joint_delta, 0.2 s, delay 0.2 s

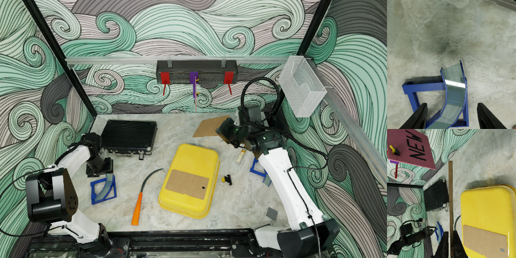R joints 15 76 86 -49 -16 53, 345 -158 330, 64 47 -61, -21 -66 -73, 3. L joints 11 95 64 -53 -3 -2, 302 368 68, 8 6 -99, 22 -98 -4, 59. Camera -126 -55 908, 64 0 -77, -1 -100 0

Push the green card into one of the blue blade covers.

R500500501500500500497 L501509514444518513500
